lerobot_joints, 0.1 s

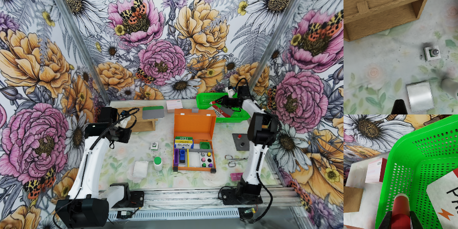R joints -10 128 104 -25 -45 14, 570 -277 156, 58 62 -52, 16 -72 -68, 21. L joints 1 64 69 -68 7 15, 253 291 235, 46 -12 -88, -25 -97 0, 0. Camera -155 65 881, 65 -2 -76, -2 -100 0
{"right_j1.pos": -10.1, "right_j2.pos": 127.6, "right_j3.pos": 104.3, "right_j4.pos": -25.3, "right_j5.pos": -45.1, "right_j6.pos": 13.9, "right_grip.pos": 22, "left_j1.pos": 1.5, "left_j2.pos": 63.6, "left_j3.pos": 69.1, "left_j4.pos": -68.4, "left_j5.pos": 7.5, "left_j6.pos": 14.8, "left_grip.pos": 0}

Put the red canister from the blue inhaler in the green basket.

{"right_j1.pos": -11.1, "right_j2.pos": 132.2, "right_j3.pos": 103.3, "right_j4.pos": -16.9, "right_j5.pos": -49.3, "right_j6.pos": 14.7, "right_grip.pos": 0, "left_j1.pos": 1.5, "left_j2.pos": 63.6, "left_j3.pos": 69.1, "left_j4.pos": -68.4, "left_j5.pos": 7.5, "left_j6.pos": 14.8, "left_grip.pos": 0}
